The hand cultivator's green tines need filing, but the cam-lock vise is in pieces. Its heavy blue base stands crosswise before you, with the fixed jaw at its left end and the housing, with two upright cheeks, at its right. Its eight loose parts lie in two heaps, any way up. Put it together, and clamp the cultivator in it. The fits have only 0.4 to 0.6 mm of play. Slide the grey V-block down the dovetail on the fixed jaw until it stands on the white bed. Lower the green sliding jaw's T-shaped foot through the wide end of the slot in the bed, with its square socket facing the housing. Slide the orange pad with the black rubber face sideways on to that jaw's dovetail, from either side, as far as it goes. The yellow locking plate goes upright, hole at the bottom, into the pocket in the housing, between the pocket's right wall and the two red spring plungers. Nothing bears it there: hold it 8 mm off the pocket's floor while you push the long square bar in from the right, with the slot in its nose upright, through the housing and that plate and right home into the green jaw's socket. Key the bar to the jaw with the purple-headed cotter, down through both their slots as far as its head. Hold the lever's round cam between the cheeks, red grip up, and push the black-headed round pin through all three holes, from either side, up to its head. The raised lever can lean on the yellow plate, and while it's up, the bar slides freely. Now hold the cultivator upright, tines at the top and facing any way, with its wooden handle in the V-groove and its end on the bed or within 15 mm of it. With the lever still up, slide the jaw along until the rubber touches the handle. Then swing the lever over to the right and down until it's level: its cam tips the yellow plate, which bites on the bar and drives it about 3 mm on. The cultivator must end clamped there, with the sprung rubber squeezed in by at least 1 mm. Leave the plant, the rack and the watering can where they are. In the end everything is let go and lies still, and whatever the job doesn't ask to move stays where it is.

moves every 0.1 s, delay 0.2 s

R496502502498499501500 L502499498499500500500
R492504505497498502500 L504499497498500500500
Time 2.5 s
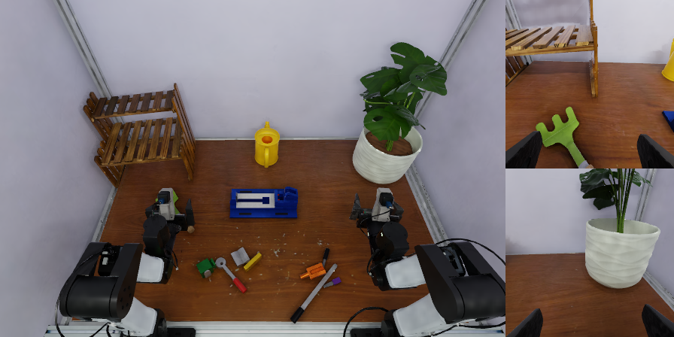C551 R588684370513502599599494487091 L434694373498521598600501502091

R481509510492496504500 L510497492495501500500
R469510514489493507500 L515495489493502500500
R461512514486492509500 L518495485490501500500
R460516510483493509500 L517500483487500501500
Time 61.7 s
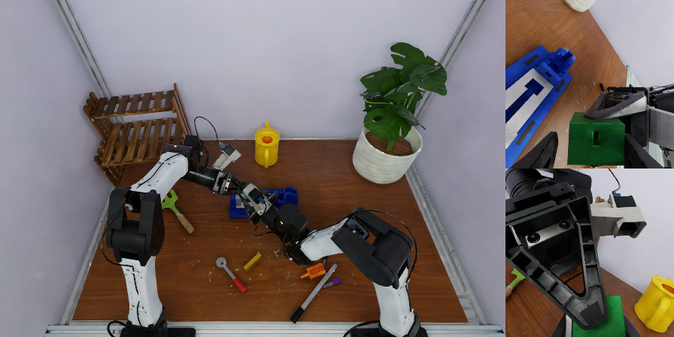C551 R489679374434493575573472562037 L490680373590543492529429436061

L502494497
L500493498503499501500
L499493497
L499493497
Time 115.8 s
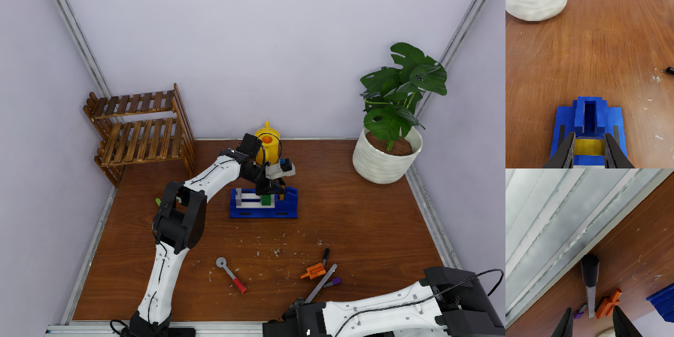C551 R528709293503592540431473567038 L524698386578563498498500400028

hold
hold
hold
R499505501
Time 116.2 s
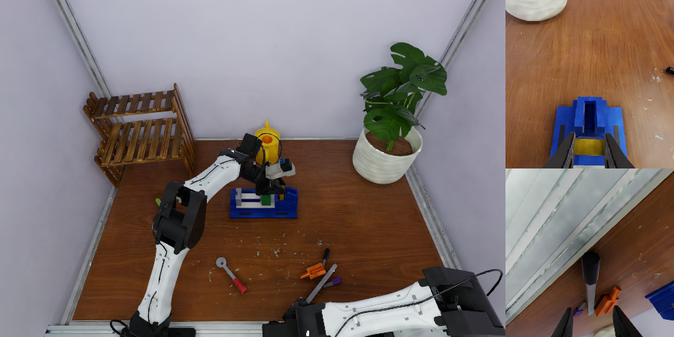C551 R528709293504591541430473567038 L524698386578563498498500400028

R498509502
R498516504
R498520506
R499521506
R498515505
R497513505
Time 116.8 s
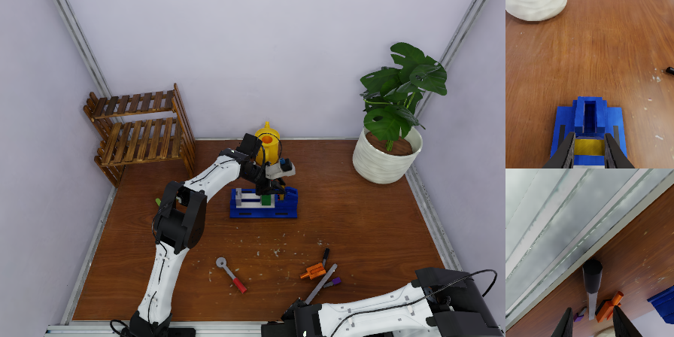C551 R528713293505591541430474567038 L524698386578563498498500400028

R497512505
R499514505
R500514505
R500511504
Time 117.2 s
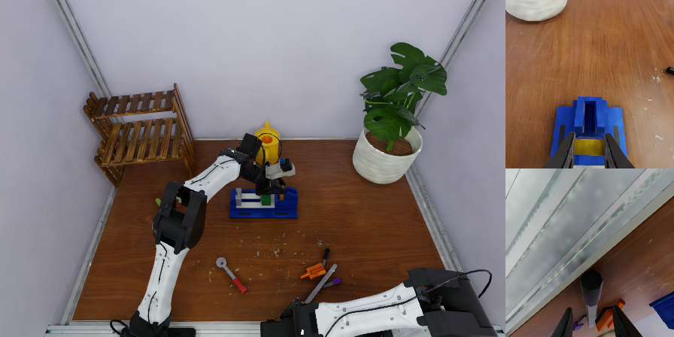C551 R527716294504591541431473567038 L524698386578563498498500400028

R500510504
R500510504
R501509504
R502507503
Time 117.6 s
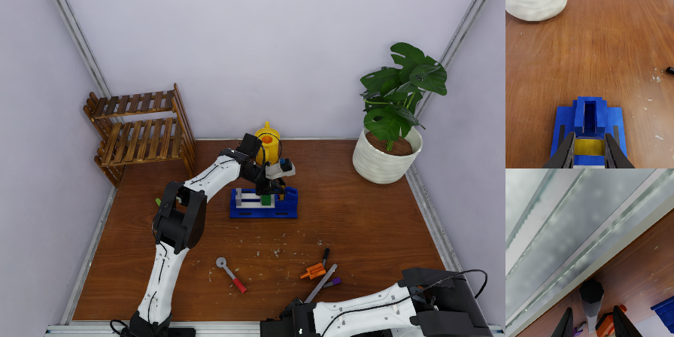C551 R527718295504591541431473567038 L524698386578563498498500400028

R502506502
R502505502
R502505502
R502505502
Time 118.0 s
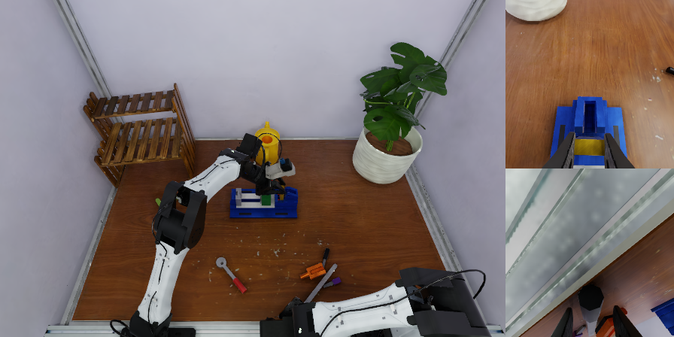C551 R527719295504591541431473567038 L524698386578563498498500400028

R502504502
R501503501
hold
hold
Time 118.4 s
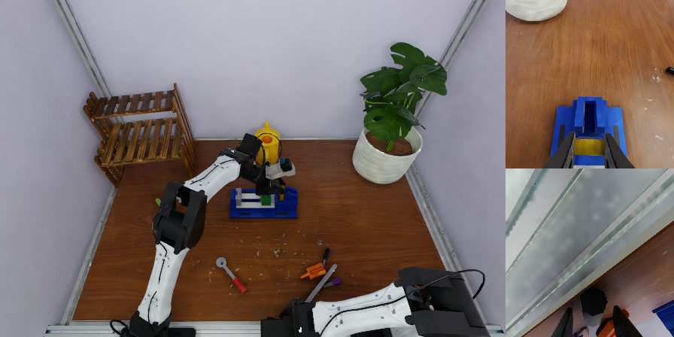C551 R527720296504591541430473567038 L524698386578563498498500400028

hold
R500500500500500501463
R500500500500500501463
R500500500500500501482
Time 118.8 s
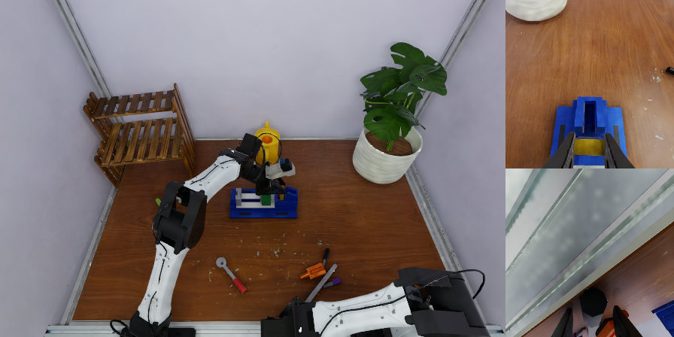C551 R527720296504591541430473566028 L524698386578563498498500400028

R500500500499500500482
R500500500499500500482
R500492499
R500485499
R500478499
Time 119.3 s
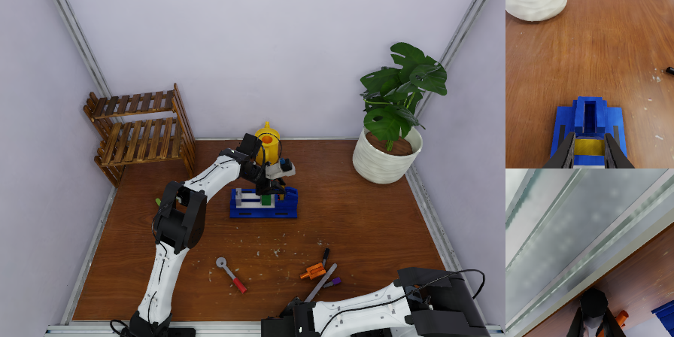C551 R527720296503591541430473566019 L524698386578563498498500400028

R500471499
R498474499
R499481500
R501488500
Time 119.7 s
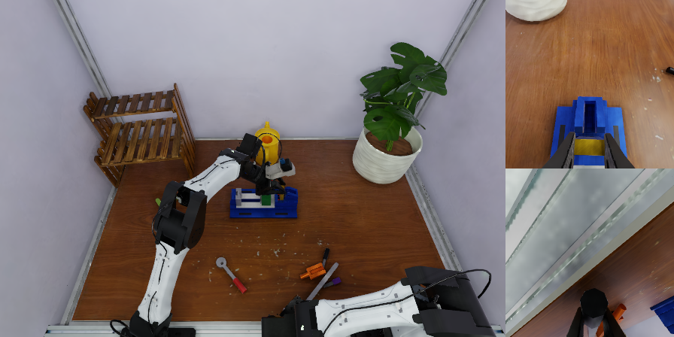C551 R527716296503591540430473566019 L524698386578563498498500400028

R501490500
R499490499
R498490499
R498491499
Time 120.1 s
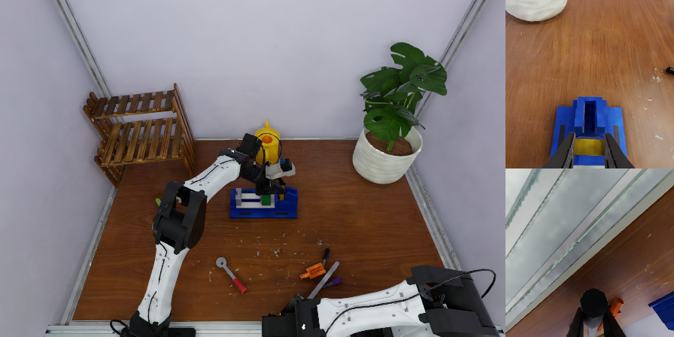C551 R528715296504591540430474567019 L524698386578563498498500400028

R498494500
R500497500
hold
hold
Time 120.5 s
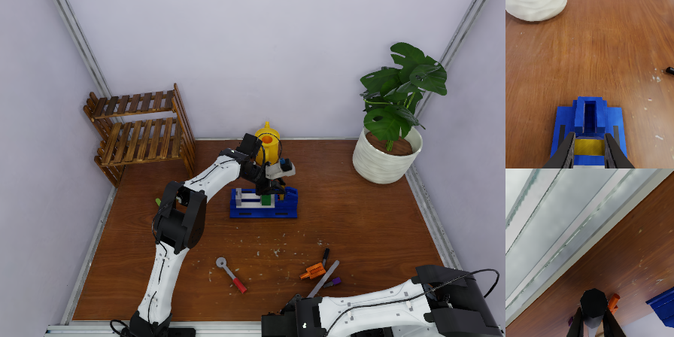C551 R528713296504591540430474567019 L524698386578563498498500400028

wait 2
R497497503500502502490
R497494505500504503490
R495486513500510506490
R494480519500515508490
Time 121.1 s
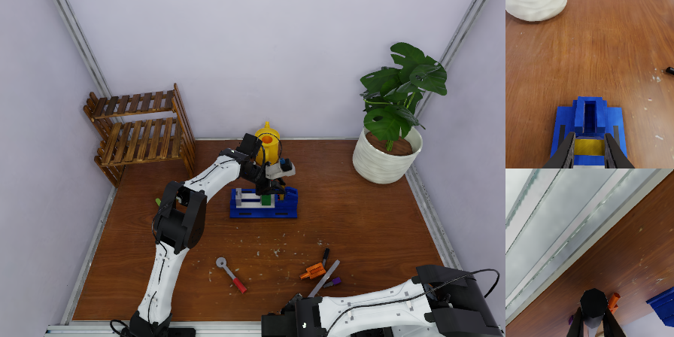C551 R527712296503592540431473567019 L524698386578563498498500400028

R495473526500520510490
R497470529500522512490
R501468530500523512490
R503468530500523512490
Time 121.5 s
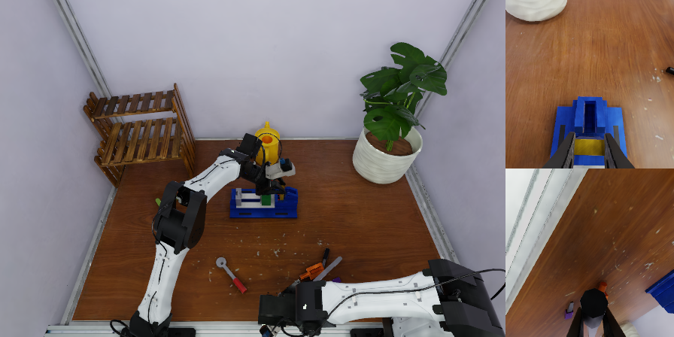C551 R525705303501592540444468576019 L524698386578563498498500400028

R506467530500523512490
R508467530500523512490
R511466529501524512490
R512465529501524513490
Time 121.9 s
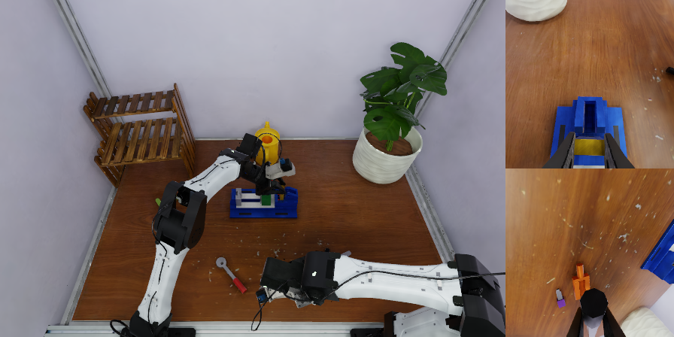C551 R526694314499592540469462587019 L524698386578563498498500400028

R515465528502524513490
R517464527502524514490
R520463526503523514490
R521462525503523514490
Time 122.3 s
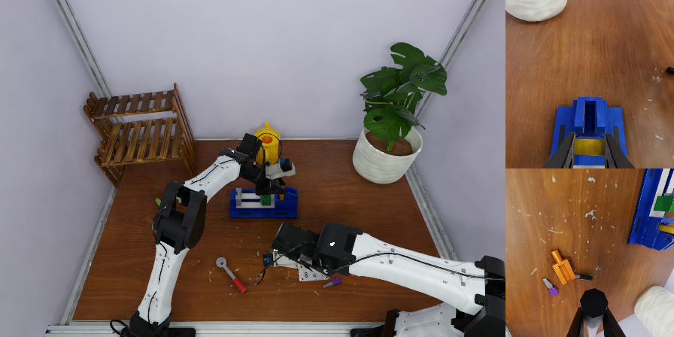C551 R533681326499591542500458591019 L524698386578563498498500400028

R524462523504523514490
R525463521504523514490
R526465519505523515490
R526466517505523515490
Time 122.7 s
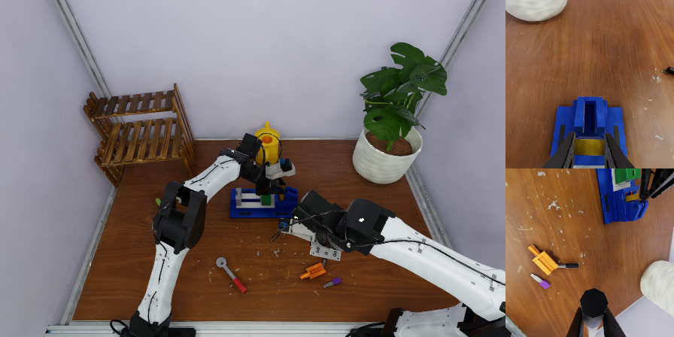C551 R540670333499589546524456586019 L524698386578563498498500400028

R521473517506523516490
R515479517506523516490
R508490519507522517490
R502496521507522519490
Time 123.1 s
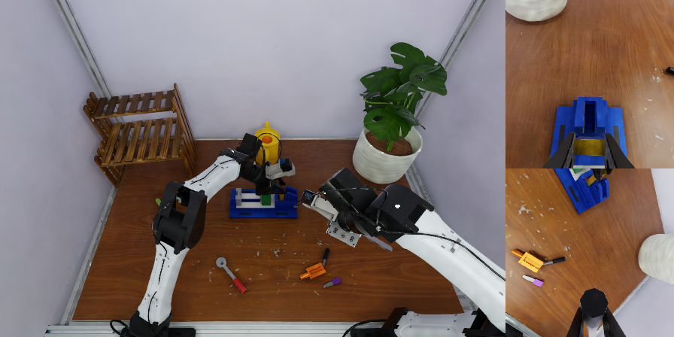C551 R551660338500587550550457575019 L524698386578563498498500400028

R498498524509522520490
R496501527510522521490
R496501529511523522490
R496500530512523522490
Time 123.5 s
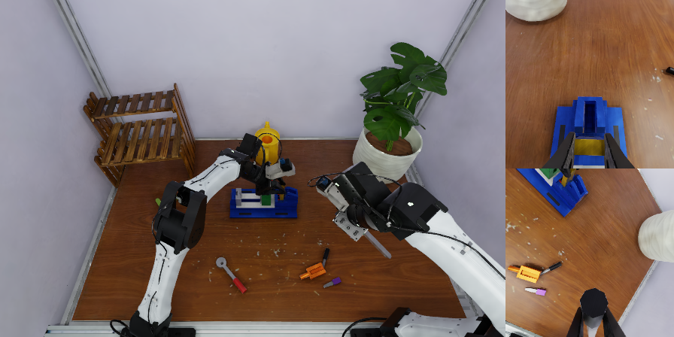C551 R556659341500585553570462561019 L524698386578563498498500400028

R497498531513523523490
R497496531513522524490
R499496531514522524490
R500495531514522524490
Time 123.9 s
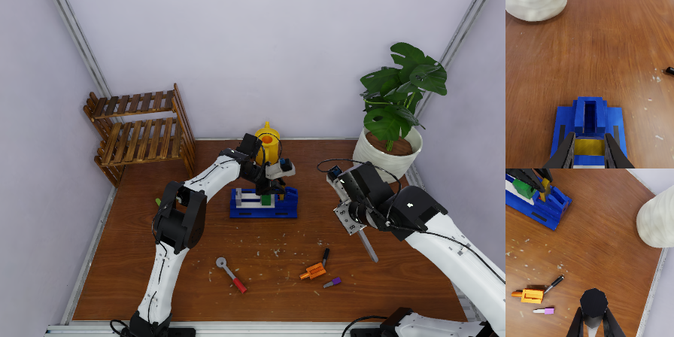C551 R558661346501582558586470541019 L524698386578563498498500400028

R500494531515522524490
R501492531515522524490
R502491531516522524490
R503491531516521524490
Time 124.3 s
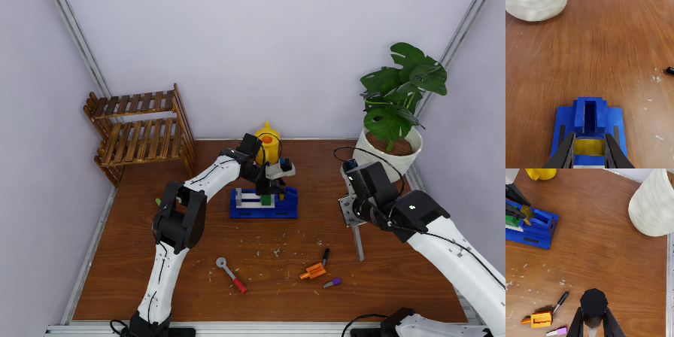C551 R563663351501577564598485516019 L524698386578563498498500400028

R505490530517521525490
R506489530518521525490
R506487529518520525490
R507486529519520525490
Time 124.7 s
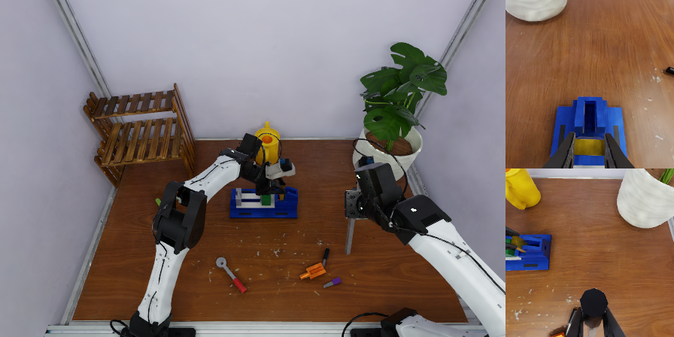C551 R567664355503573568600499496019 L524698386578563498498500400028

R508485528519520525490
R509484528520519525490
R510483527521519525490
R511482526521519525490
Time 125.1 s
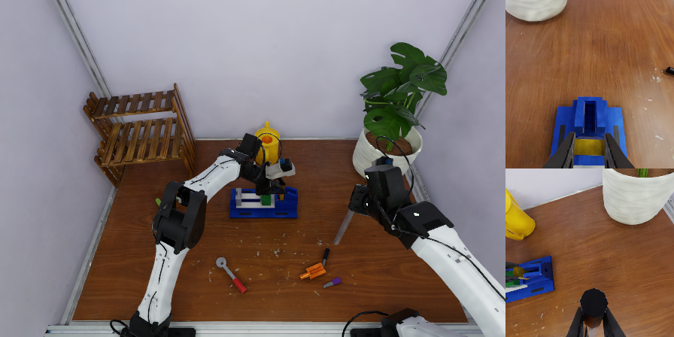C551 R572665359506567574595518476019 L524698386578563498498500400028

R512481525522518525490
R513480525522518525490
R514480524523517524490
R514480524523517524490
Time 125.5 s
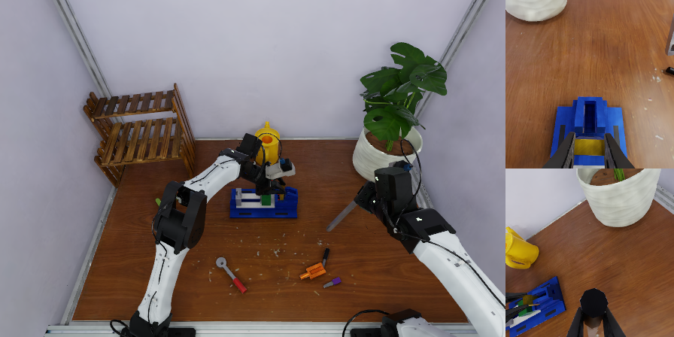C551 R578666362510560579582540459019 L524698386578563498498500400028

R510485531523514525490
R506491538522511526490
R501499546520506525490
R496506549518501524490
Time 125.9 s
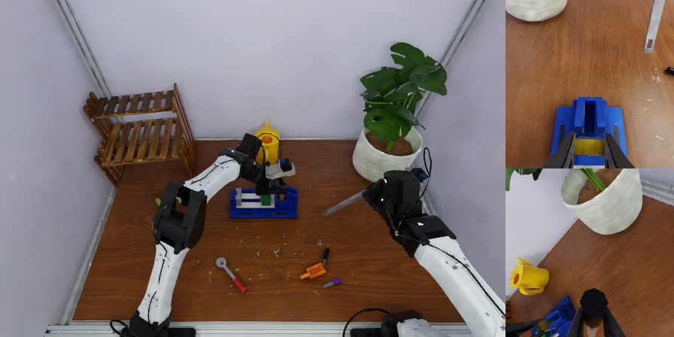C551 R583667365513555583567557452019 L524698386578563498498500400028

R493507550518498522490
R493507547519497522490
R494506545519496521490
R496507543519496521490
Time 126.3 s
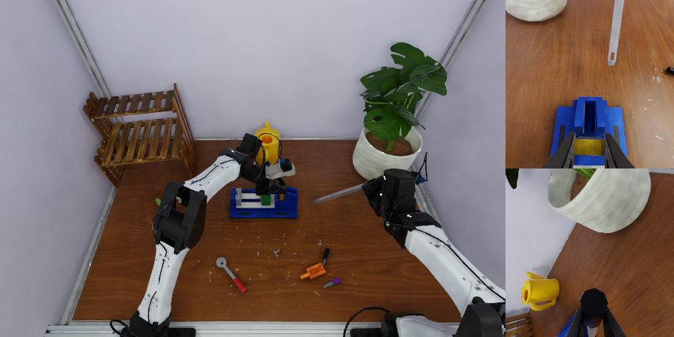C551 R585677376508554584551570450019 L524698386578563498498500400028

R495495534519496516490
R496497529519495516490
R497500527519494517490
R500508527518494518490
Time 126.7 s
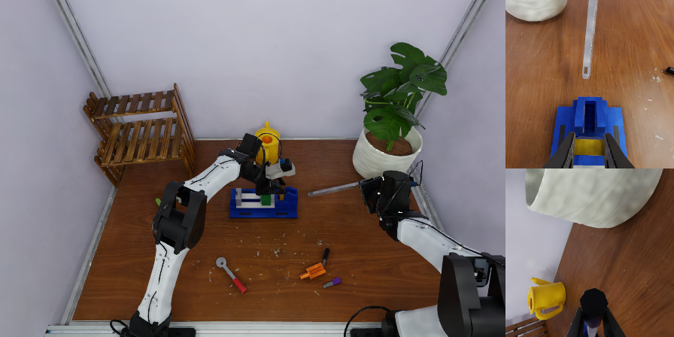C551 R586688384499552585539579452019 L524698386578563498498500400028

R501516521516494519490
R500515516518493520490
R499505513519493518490
R498500508519492517490
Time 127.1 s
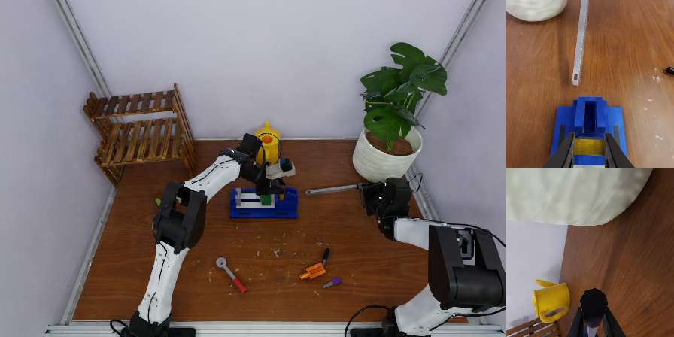C551 R588700388490549587525585455019 L524698386578563498498500400028

R496494505519492515490
R496492503519492513490
R495492501517493511490
R494486501516494507490
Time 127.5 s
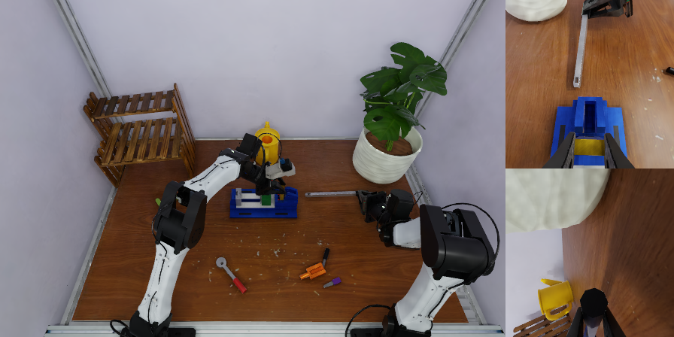C551 R590711388479542588510591459019 L524698386578563498498500400028

R493483500515494506490
R493483499514494505490
R494488497513495505490
R494492496511496505490
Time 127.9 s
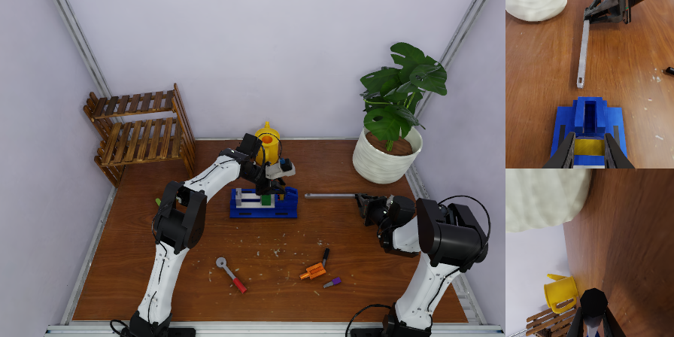C551 R589713388473536589504593464019 L524698386578563498498500400028

R494492495510496504490
R494489497511496503490
R494487498511496502490
R492487498510496502490
